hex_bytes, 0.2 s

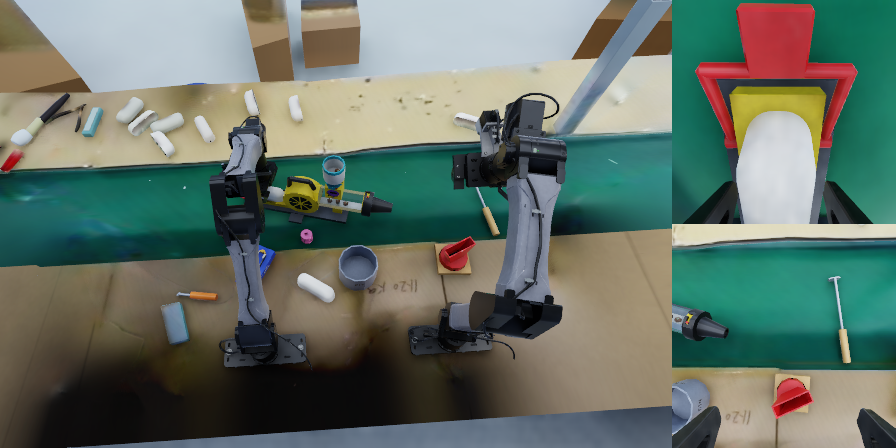R 290 671 489, -4 86 50, 100 1 5, 92. L -230 959 642, -1 100 2, 20 -2 98, 58. Camera 982, -2 88 48, 100 2 0

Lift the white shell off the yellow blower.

80080080080080080000080980E8037F08067E3D08
